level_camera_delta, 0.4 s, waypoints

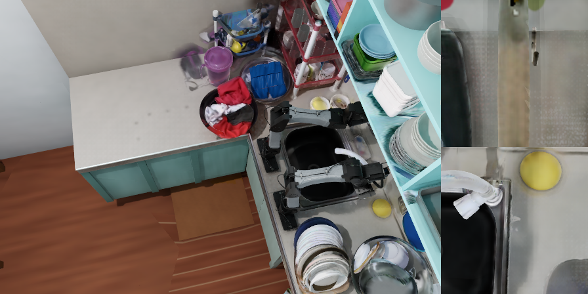R 606 1502 536, 46 88 12, 25 0 -97, 92. L 736 1383 835, 97 -8 24, 24 1 -97, 16. Camera 1964, 0 90 43, 100 0 0

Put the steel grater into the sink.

R500500500 L428613545484485540484
